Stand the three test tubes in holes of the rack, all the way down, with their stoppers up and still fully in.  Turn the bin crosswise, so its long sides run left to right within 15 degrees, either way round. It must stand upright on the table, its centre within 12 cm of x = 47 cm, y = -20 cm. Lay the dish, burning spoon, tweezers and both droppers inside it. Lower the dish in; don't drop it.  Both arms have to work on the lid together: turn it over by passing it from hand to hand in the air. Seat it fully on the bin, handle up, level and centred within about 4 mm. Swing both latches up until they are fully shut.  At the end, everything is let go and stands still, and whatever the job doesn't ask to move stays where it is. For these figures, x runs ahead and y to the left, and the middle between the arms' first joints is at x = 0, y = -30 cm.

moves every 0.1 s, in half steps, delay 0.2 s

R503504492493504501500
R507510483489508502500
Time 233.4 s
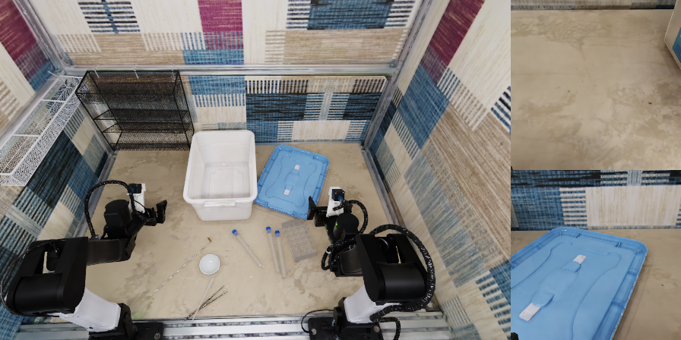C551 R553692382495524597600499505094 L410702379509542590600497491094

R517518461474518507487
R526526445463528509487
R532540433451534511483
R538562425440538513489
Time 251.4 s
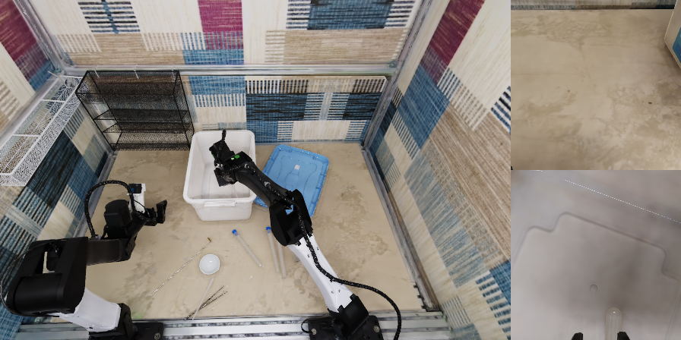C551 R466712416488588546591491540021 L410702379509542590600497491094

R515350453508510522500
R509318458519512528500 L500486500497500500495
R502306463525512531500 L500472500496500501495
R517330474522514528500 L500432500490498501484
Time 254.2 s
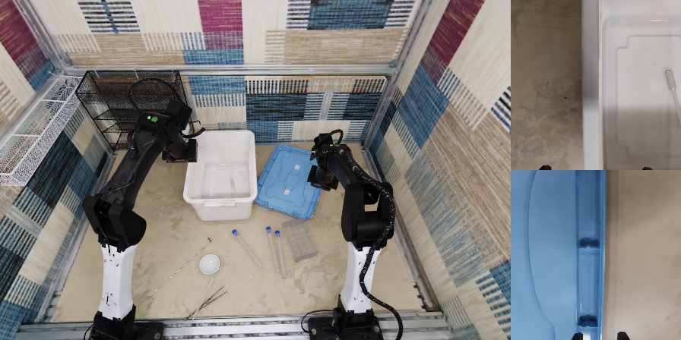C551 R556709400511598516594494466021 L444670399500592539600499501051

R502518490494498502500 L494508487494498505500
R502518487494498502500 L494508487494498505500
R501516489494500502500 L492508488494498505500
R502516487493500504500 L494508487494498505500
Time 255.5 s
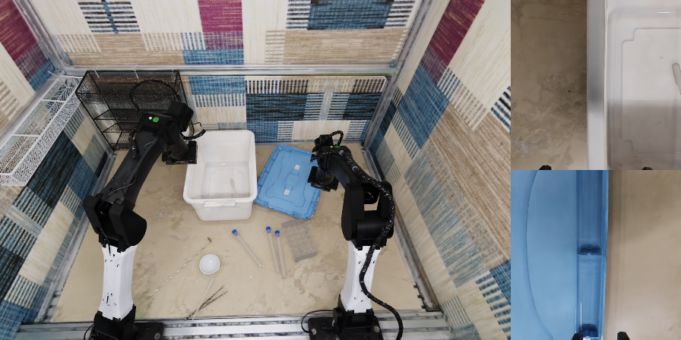C551 R557710401511598516594495467021 L443671398498593537600502502051

R502510490
R501510492
R501510492
R502510490 L501500504
R502510490 L501500504
R502508490
R501508492
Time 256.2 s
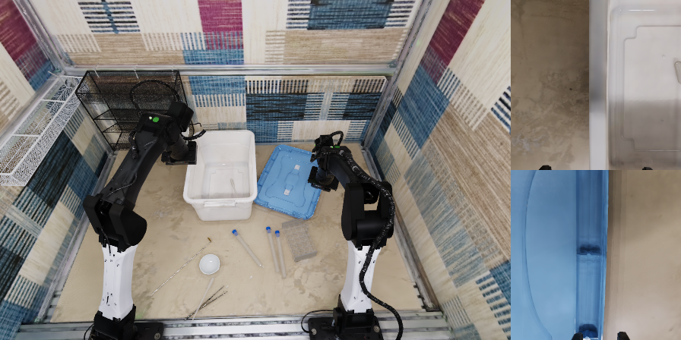C551 R557711400510598516594495467021 L443671397497593536600502502051

R501508492
R501508492
R502508490
R501508492
R502508490
R503508492
R503508492
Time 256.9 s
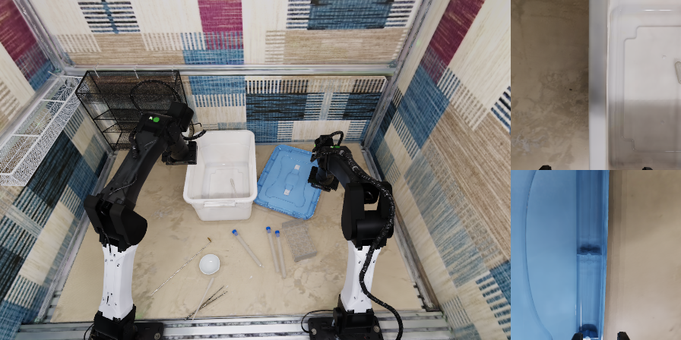C551 R557711400510598516594496467021 L443671398497593536600502502050

R502508490
R501508492
R501508492
R501508492 L500508506
R501508492 L499520511
R501506492 L498544523
R501506492 L497568530
R501504492 L496574532
R502504493 L499568538
R502504493 L496554535
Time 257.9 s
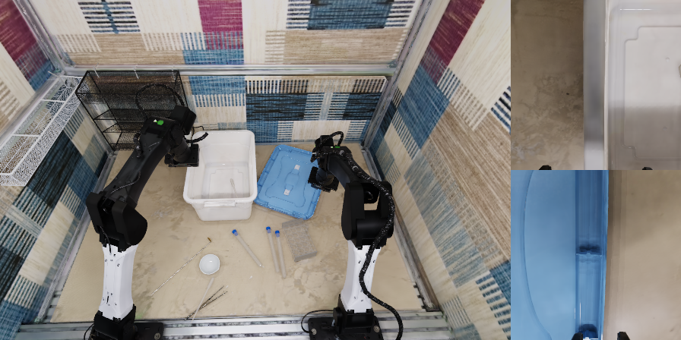C551 R557711400510598515594496467021 L444678399497594535600502502050

R502504493 L495544531
R502504493 L493530519
R502504493 L493522514
R502504493 L492516507
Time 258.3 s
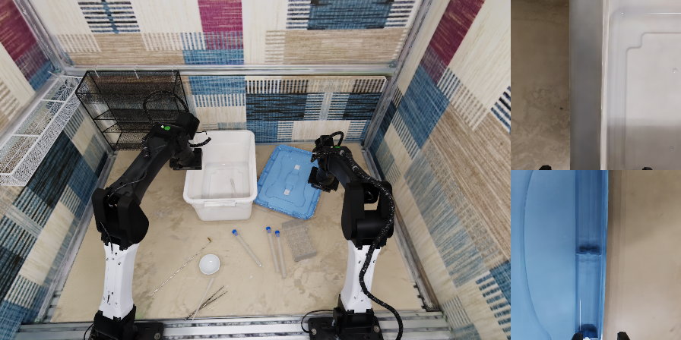C551 R557711400510598515594496467021 L444685404497593536600502503050

R500502494 L493516504
R499502496 L491514502497502500460
L492516499497502500460
L492516499497502500468
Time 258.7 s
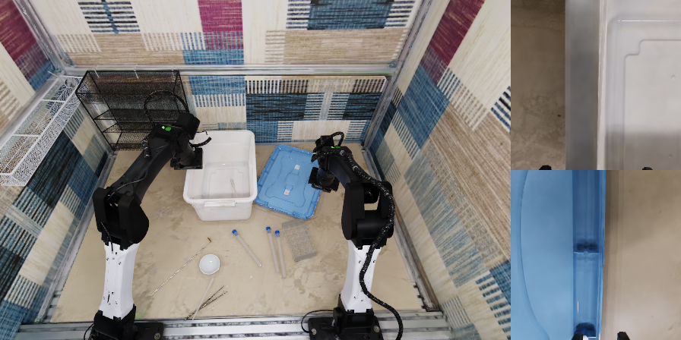C551 R557711400510598515594496467021 L445686405497593538600502503041

L493516498497504500485
L493516498497502500485
L493516498496502501485
L493516498
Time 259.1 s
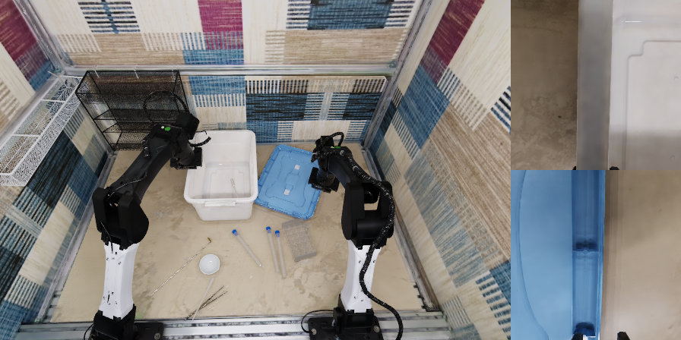C551 R557712399510599514594495467021 L444686405498592538600501504015

L493514498
L493514498
L493516498
L493514498
L493514498
L495516497
L493516498
L493516498
L493516498
L493514498
L493516498
L495514497
L495514497
L495514497
L495514497
L493514498
L495514497
L495514497
L495514497
L493514498
L495514497
L495514497
L495514497
L495514497
L495500497497504497490
L495484497498504491490
L495462494498502486490
L498440491499500480490
L501438462498488483490
L506442437502474485490
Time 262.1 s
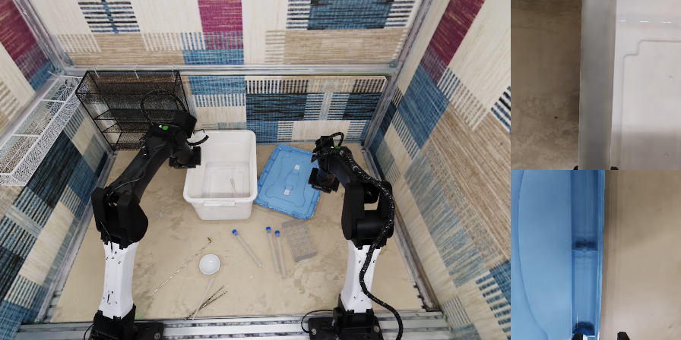C551 R557712399510599514594495467021 L444685406501593537600497503014

L517448410505458485490
L519442391506448489490
L522442391509442489490
L521448402512438489490
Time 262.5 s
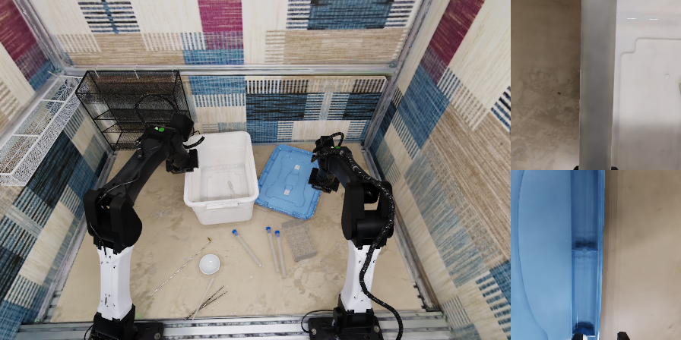C551 R557712399510599514594495467021 L443684398500594533599495516014

L514450416515434490490
L508452424515432490490
L505454432516430491490
L500454436516428491490
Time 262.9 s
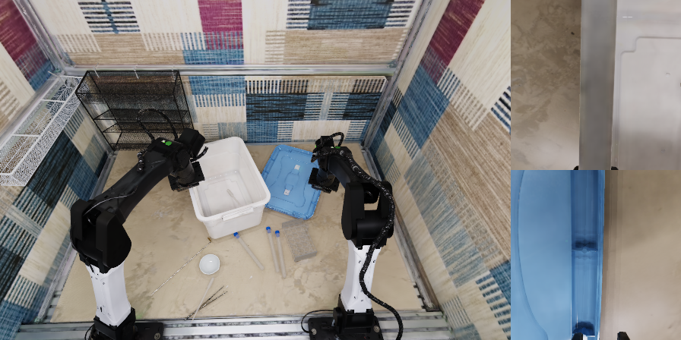C551 R557712399510599514594495467021 L447683382491595530592496539014

L495456446516428491490
L492456454516426491490
L488458465516426491490
L486460475515426492490
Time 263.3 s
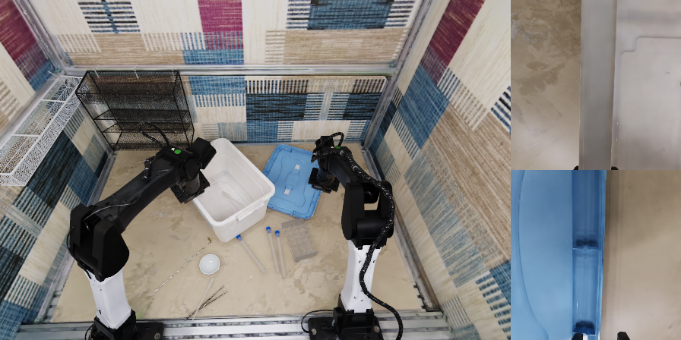C551 R557712399510599514594495467021 L449684374482595527577497564014

L486462491516428494490
L487464506517428496490
L488470523517428496490
L487472530519428497490
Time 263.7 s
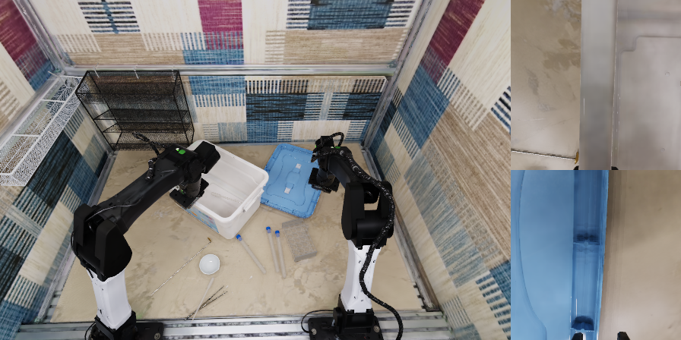C551 R557712399510599514594495467021 L447683370475595519554497584014

L485472529517436498490
L480472526517442498490
L476468515513456499490
L478464506511466501490
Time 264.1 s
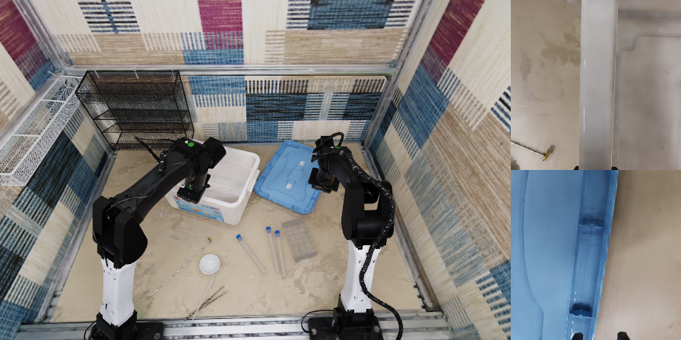C551 R557712399510599514594495467021 L447684375471595514528495596014

L482474500511478501490
L487484498510486499490
L489498499508490501490
L490508498506492500490
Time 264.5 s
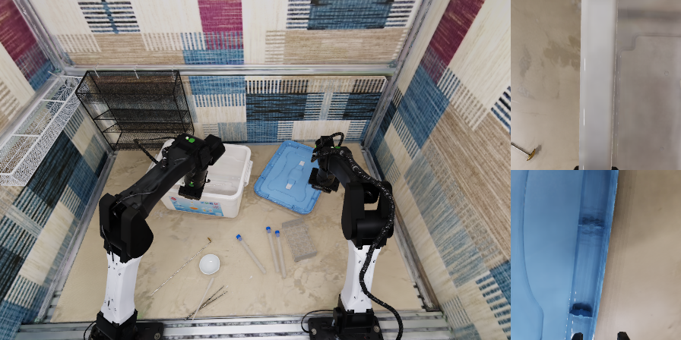C551 R557712399510599514594495467021 L445685377469594511515494599014

L492510497506492498490
L493512498504492499490
L496512498503492500490
L496512498502492499490
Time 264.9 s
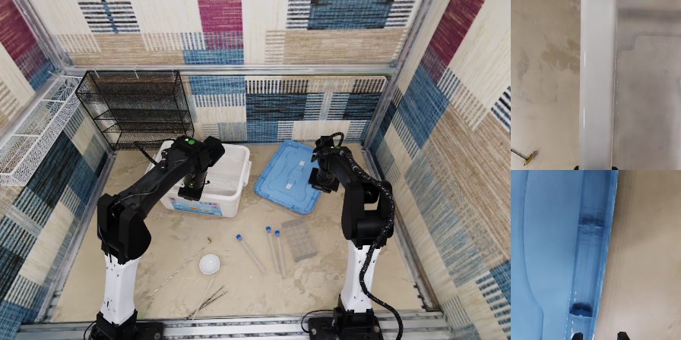C551 R557712399510599514594495467021 L444685377468594512514492599014

L495510497502492499536
L495510497502492499536
L493510495500492500527
L492502491497494500500
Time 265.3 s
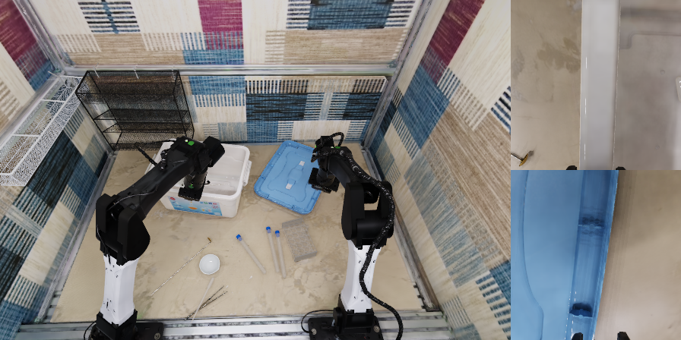C551 R557712399510599514594495467021 L445686377468594514514490599022

L491500487496494501500
L490500485494496502500
L490500485494496502500
L490500485494496502500
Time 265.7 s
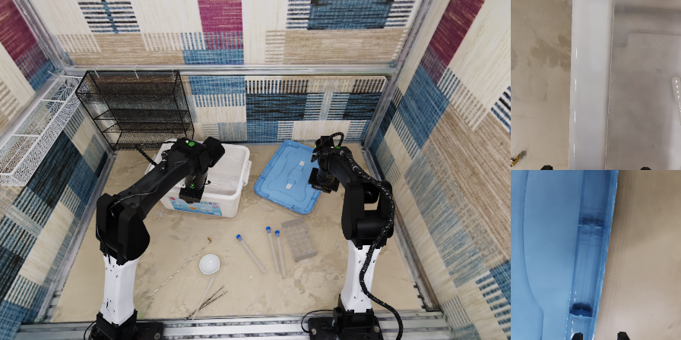C551 R557712399510599514594495467021 L445687379469594515512488599049

L490500485494496502500
L490500485494496502500
L490500485494496502500
L492500485494498502500
L495500488
L496500490
L496500490
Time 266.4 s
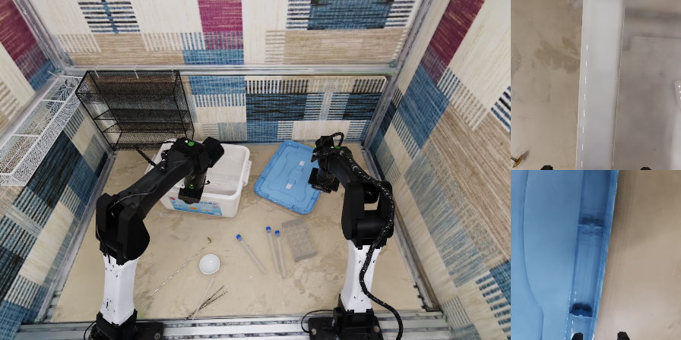C551 R557712399510599514594495467021 L444687378469594514511489599049

L498500491
L498500491
L498500491
L498500491
L498500491
L496500493
L498500491
L498500491
L496500493
L498500491
L498500491
L498500491
L496500493
L496500493
L498500491
L498500494
L498500494
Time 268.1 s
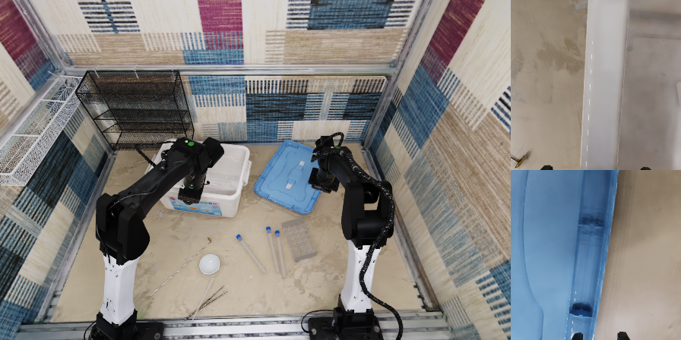C551 R557712399510599514594495467021 L444687378468594513511490599049

L502484493504500499500
L503468492510500496500
L509436489522504492500
L515400490536508487500
L521396482534530487507
L524412473525552492507
L524450466510574502510
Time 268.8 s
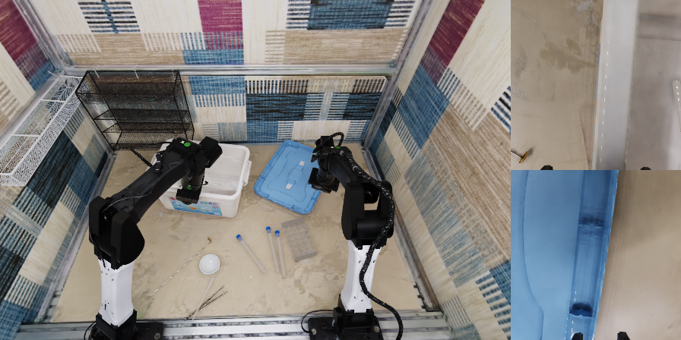C551 R557712399510599514594495467021 L444682375471594519512484598050

L525478465499590508507
L531488465495600510511
L535486464494606508507
L538484461494610505510
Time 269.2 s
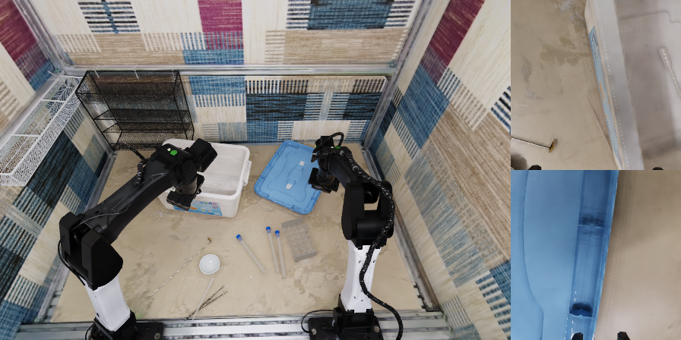C551 R557712399510599514594495467021 L446676368477593528541483589063

L538484459494612505507
L540494455494612505508
L541504453495612504500
L542518450497612503505
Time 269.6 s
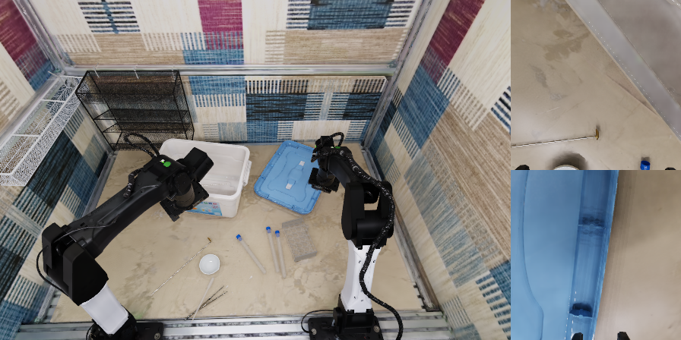C551 R557712399510599514594495467021 L449677359486595528580494560076

L543526449500614500500
L546534449503614497500
L550540451508614493500
L551548452509614492500
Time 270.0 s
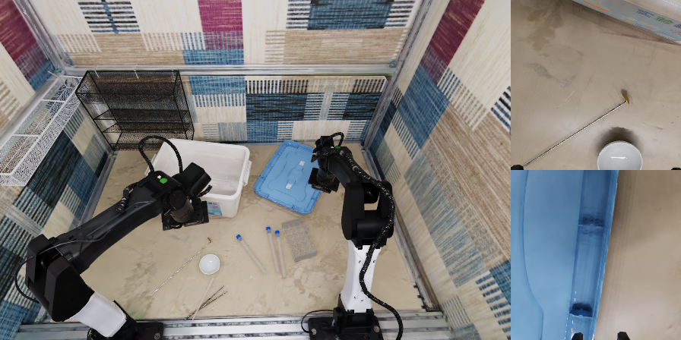C551 R557712399510599514594495467021 L451684347495597524599502513082

L554550453511612488500
L554550455511610488500
L557546458512608487500
L556536467512596484500
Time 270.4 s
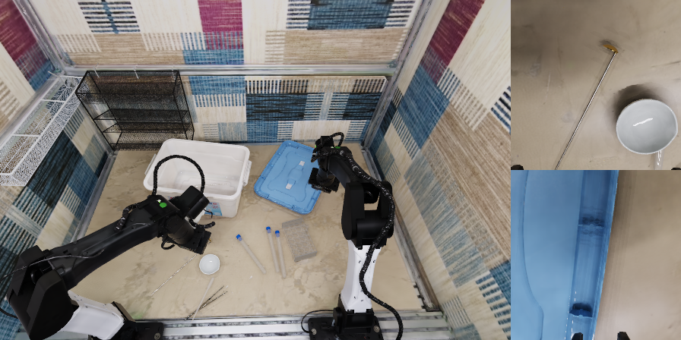C551 R557712399510599514594495467021 L453696334504598519593503462082

L553528475512586484500
L549514486514568483500
L544504493514554483500
L540494500512538484500
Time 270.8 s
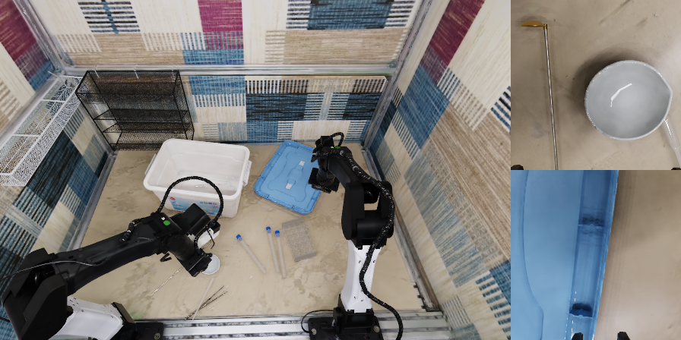C551 R557712399510599514594495467021 L454706325511599513568502427082

L537488502511526482500
L534484505510518484500
L529484506508514485500
L528484505508510485500
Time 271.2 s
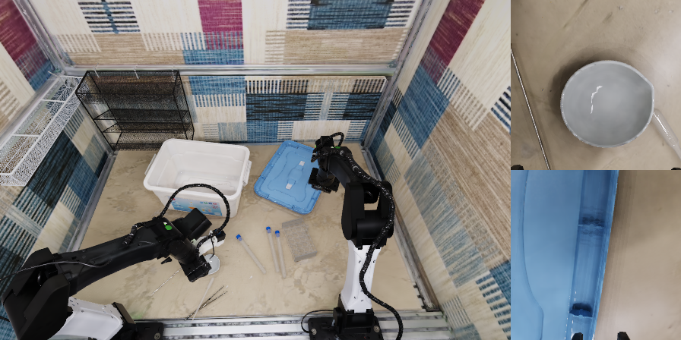C551 R557712399510599514594495467021 L456709324514598512556502417082

L527484506509508486500
L527484506509508486500
L527482506509508486500
L525482507509508486500
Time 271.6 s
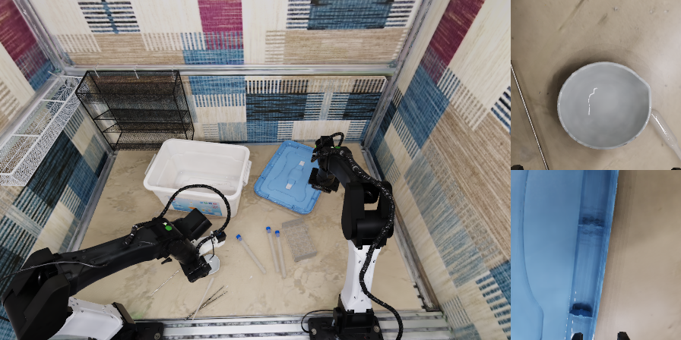C551 R557712399510599514594495467021 L456709323515598512555502416082

L525482507509508486500
L525482507509506486500
L525482507508506485500
L525482507508506485500
L525484507508506488500
L524484506508506488500
L524484506508506488500
L524484506508506488500
L524484506508506488500
L524484506508506488500
L522484507508506488500
L515490505505504490500
L510496502502504493500
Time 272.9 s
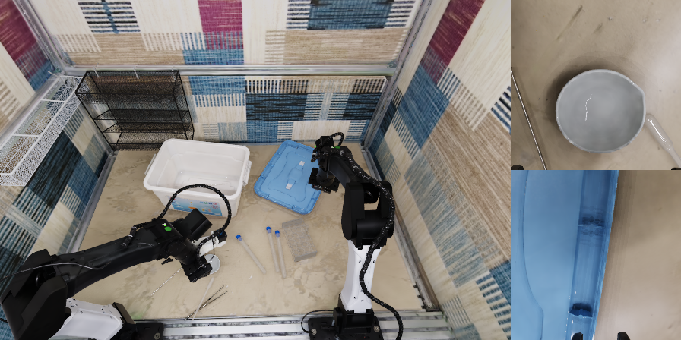C551 R557712399510599514594495467021 L458708324518597514553502415082

L506498500
L506498500
L504498502
L503498503
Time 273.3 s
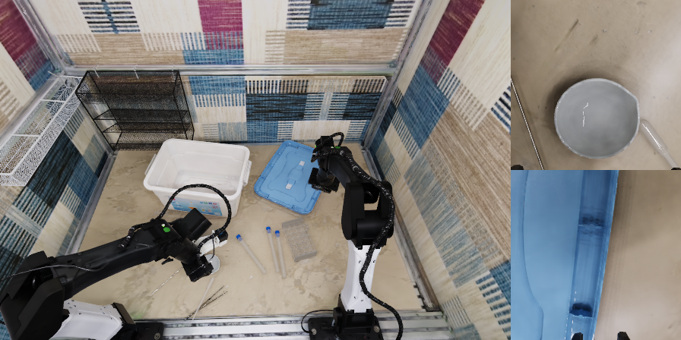C551 R557712399510599514594495467021 L459707324520597514552502415082

L503498503
L505508503
L508520506
L512536508
L518552511
L518554511
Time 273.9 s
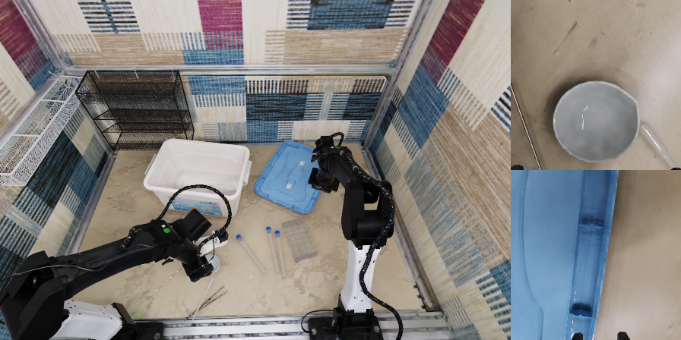C551 R557712399510599514594495467021 L459708324521597515552502414082

L518546511
L517534514
L517532514
L515528511
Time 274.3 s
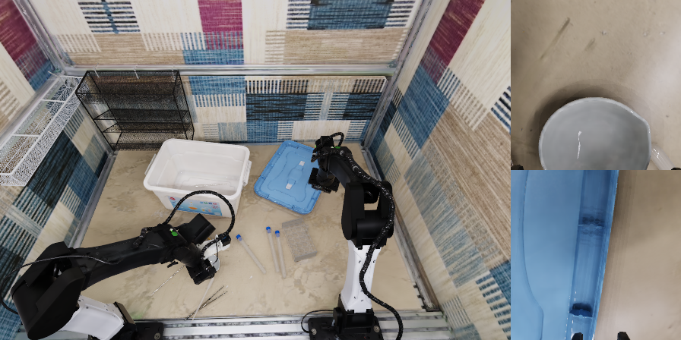C551 R557712399510599514594495467021 L460716325520597514551501414082

L511522506
L510514505
L507510502
L506510500
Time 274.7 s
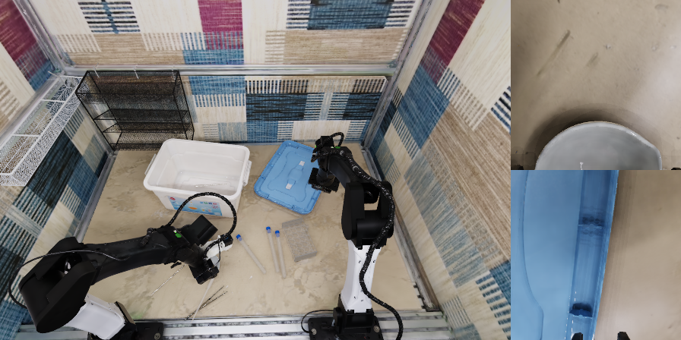C551 R557712399510599514594495467021 L462719326522597515551502414082

L502510499
L502510499497498503475
L502510499497498503475
L502510499497498503487
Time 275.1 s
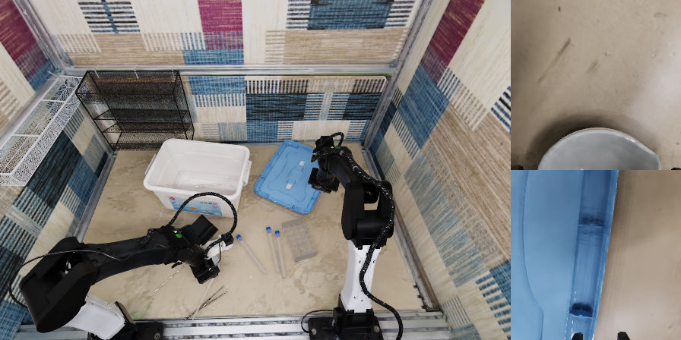C551 R557712399510599514594495467021 L462719327522596516551502414076

L500510497497498503493
L500510497497498503493
L499508498497498503493
L497494497
L496480498
L489456502
L484430509
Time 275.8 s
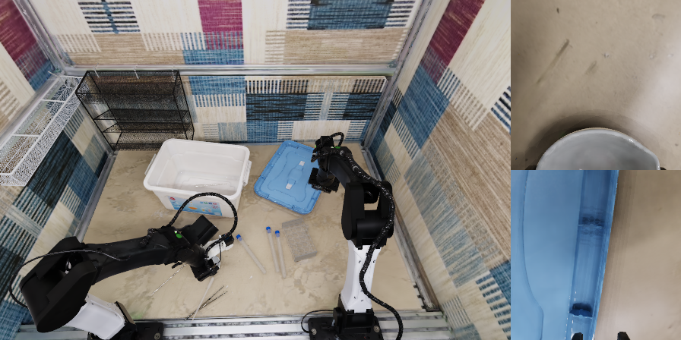C551 R557712399510599514594495467021 L462719326522596515551502414065

L485424516
L482430519
L482456510
L487472503
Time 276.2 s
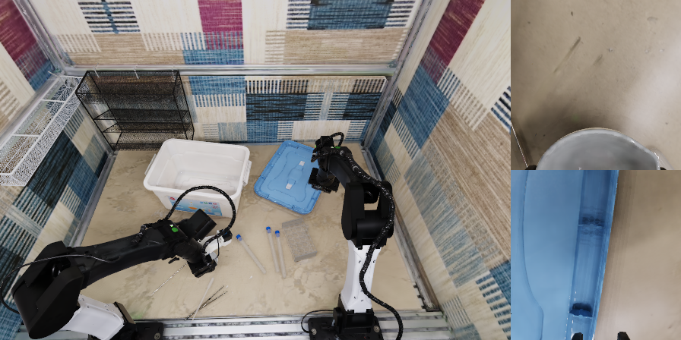C551 R557712399510599514594495467021 L461711327521596515552502414065

L494480502
L498480504
L501480507
L502480511
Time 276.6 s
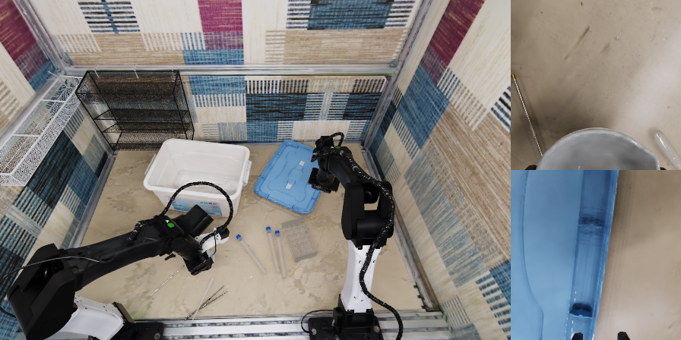C551 R557712399510599514594495467021 L459709327519597513551501414065

L502480511503500495490
L503478513503500495490
L504480510503500495490
L504480510503500495490
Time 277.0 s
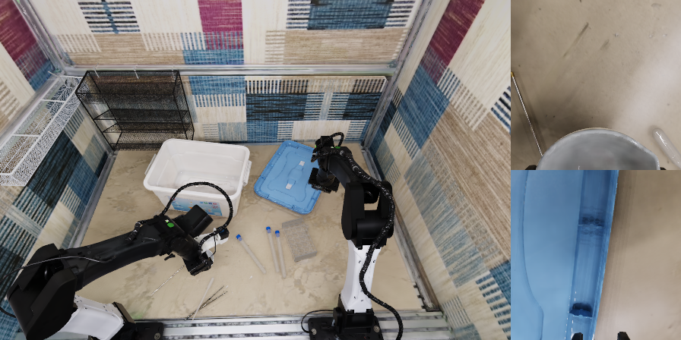C551 R557712399510599514594495467021 L459709327519597513551501414065

L505480512503500495490
L505480512505500496504
L505478512505500496490
L505480512505500496493
L505478512505500496493
L505480512505500496493
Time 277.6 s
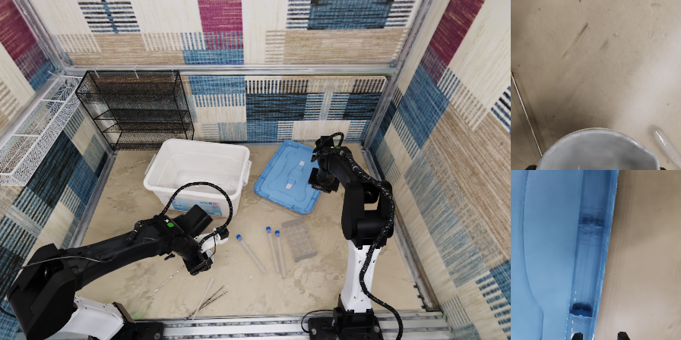C551 R557712399510599514594495467021 L459709327519597513551501414065

L505480512505500496490
L505480512505500496490
L505480512505500496490
L505480512505500496490
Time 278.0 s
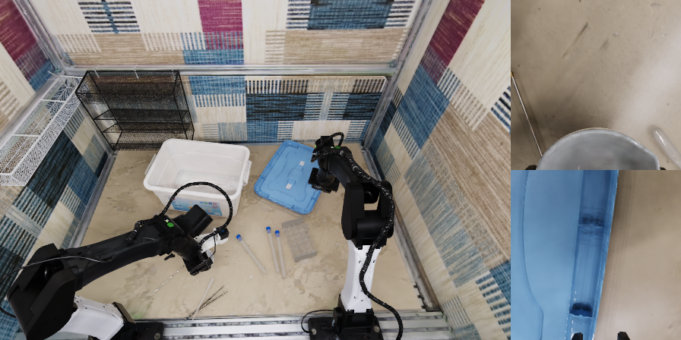C551 R557712399510599514594495467021 L459709327519597512551501414065

L504482510505500496504
L501488507
L498494504502498499490
hold
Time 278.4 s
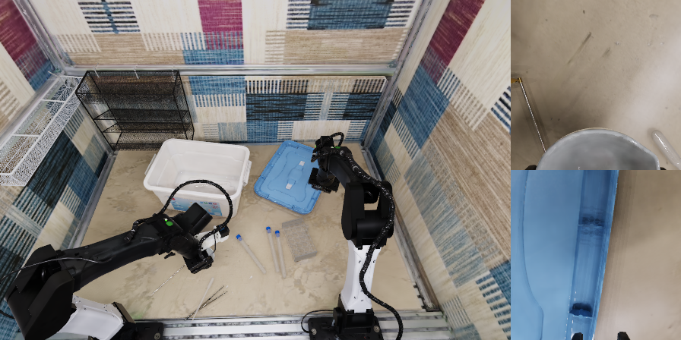C551 R557712399510599514594495467021 L459707328521597514551502414065

hold
L497484500
L496468501
L493434504
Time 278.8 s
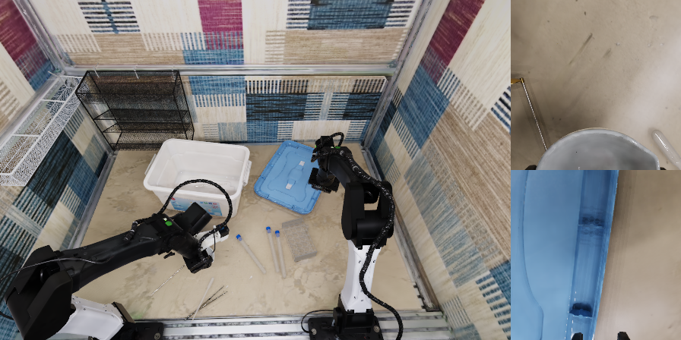C551 R557712399510599514594495467021 L459707328521597514551502414065

L490408506500500500490
L484392524498504501490
L479392537495506504490
L474398549492510507490
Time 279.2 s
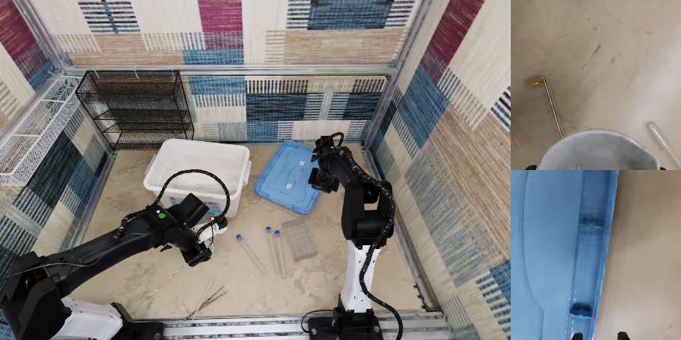C551 R557712399510599514594495467021 L460695331523596518552503414065

L475412551489514509504
L478430557489516509500
L480440562494516508490
L488460577500516506490
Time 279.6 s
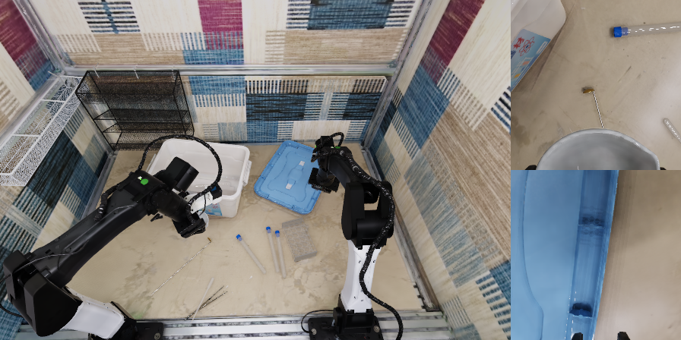C551 R557712399510599514594495467021 L457674343525594522551507414065

L492476592505516503490
L500496609514516498490
L504508624520516496490
L511510637527516492504
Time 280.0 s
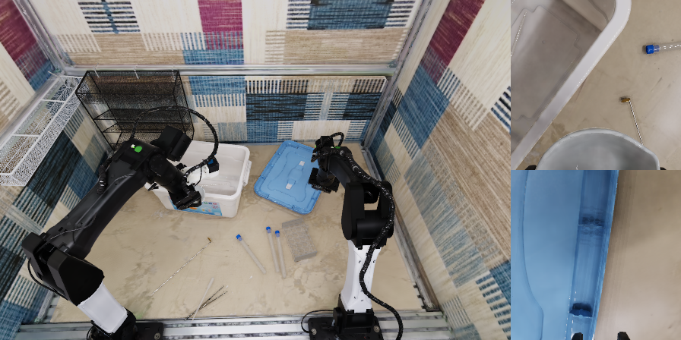C551 R557712399510599514594495467021 L455664358525593525547511412065

L517504653535516491500
L519508653536516490490
L521512649535516488490
L520540620522514492490
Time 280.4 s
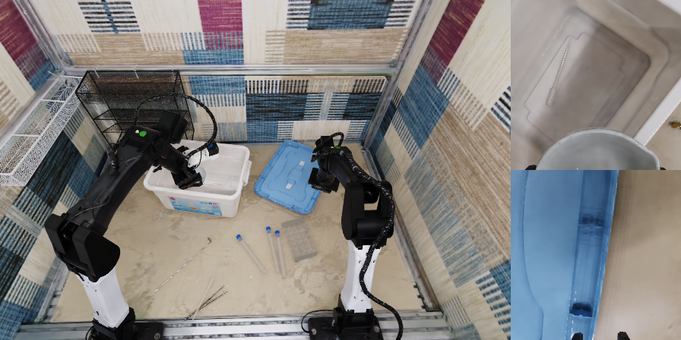C551 R557712399510599514594495467021 L454665378528590535543521412065

L520564599512512495490
L521598564496510501490
L520622541486506505504
L518640524477504507500
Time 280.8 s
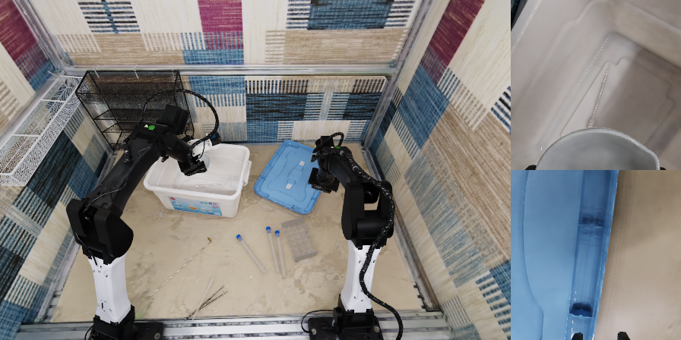C551 R557712399510599514594495467021 L454672394531586540539527412065

L516650515473504508490
L514662507468502509490
L511668504467502510490
L511644504473502508490
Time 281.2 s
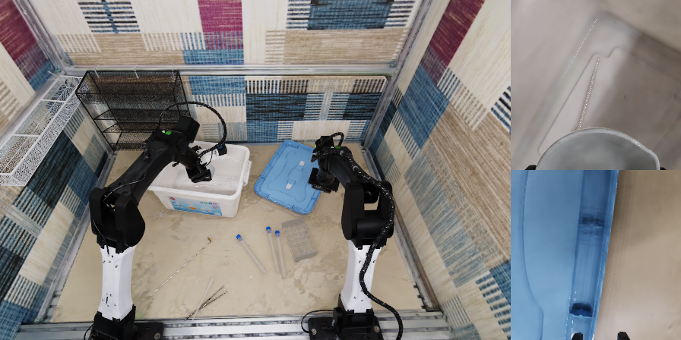C551 R557712399510599514594495467021 L455691397528592528537517409065

L514616504480502507490
L514580504490502504504
L517560504496502501490
L517546504498502501493
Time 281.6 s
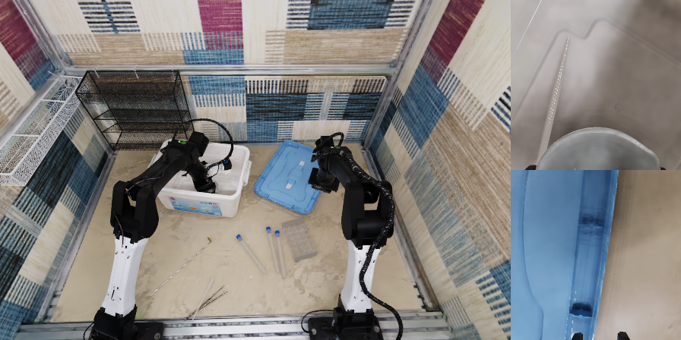C551 R557712399510599514594495467021 L455712397523596514536505407065

L517546501498500501493
L513546497494500502493
L510544494494500502490
L506542492493500504490
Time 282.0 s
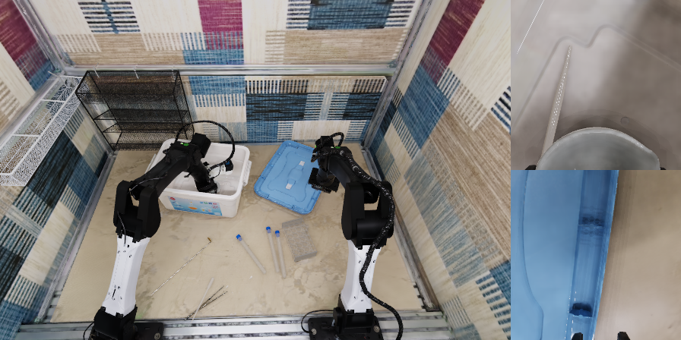C551 R557712399510599514594495467021 L457713399524596516536506407065

L508538493494500502490
L508536493494500502514
L508536493494500502514
L506536492494500502510
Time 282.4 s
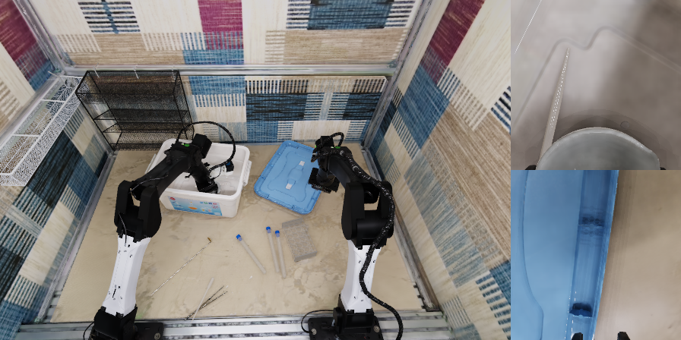C551 R557712399510599514594495467021 L457714399524596515536506407066

L506536492494500502500
L506536492494500502500
L506536492494500502500
L506536492494500502500
